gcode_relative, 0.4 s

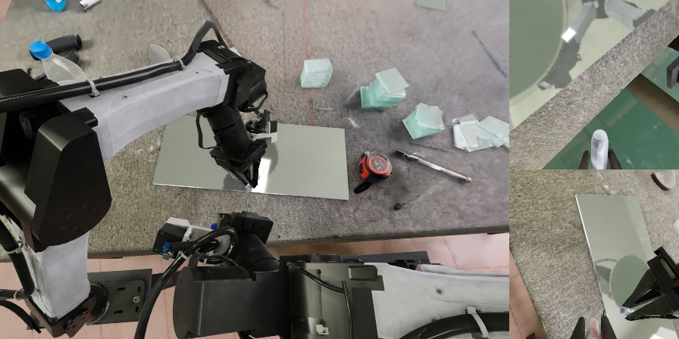R 121 31 158, 60 37 -71, 80 -37 48, 10. L 214 -22 87, -53 -29 -79, -44 -70 56, 12. Camera 57 -6 571, 35 -5 -93, -6 -100 3

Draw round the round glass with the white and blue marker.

T1 G91 G1 X42.2 Y-25.3 Z-10.9 A7.3 B6.0 C-6.4 S0.0
T2 G91 G1 X40.8 Y-10.1 Z-4.2 A-2.4 B-6.2 C-0.9 S0.0
